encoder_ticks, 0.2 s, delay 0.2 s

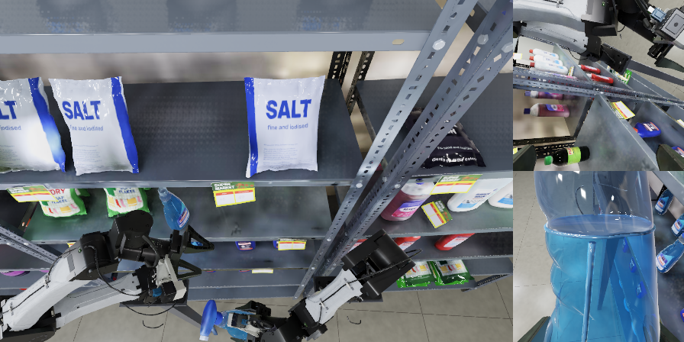R joints 122 89 28 22 36 23, -99 39 433, 17 84 -51, 98 -17 4, 72. L joints -61 30 53 -54 29 82, 18 110 658, -6 -89 -45, -38 43 -82, 92. Camera -192 -24 1358, 55 0 -83, -2 -100 -1
3433,3059,2362,2303,2456,2307,72,1356,2387,2645,1439,2379,2979,92

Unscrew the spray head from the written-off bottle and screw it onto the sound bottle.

3468,3102,2396,2290,2531,2414,32,1121,2522,2756,1286,2208,2995,92
